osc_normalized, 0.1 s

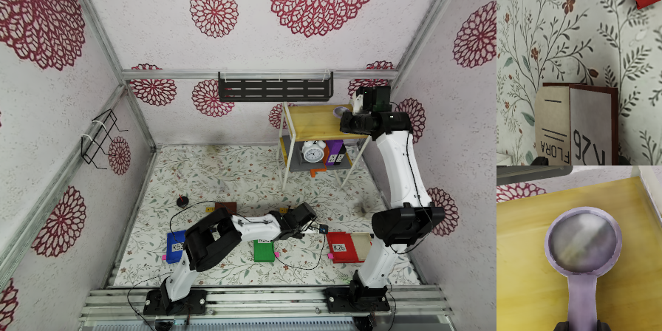R 496 -299 368, 77 0 -64, -9 -99 -10, 21. L 268 -152 60, 48 -46 -75, -79 14 -59, 41. Camera -122 64 880, 64 -1 -77, -2 -100 0

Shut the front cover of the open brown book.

[0.008, 0.002, -0.015, -0.001, 0.012, 0.000, 0.82, 0.075, -0.020, 0.038, -0.002, 0.112, 0.000, 0.14]
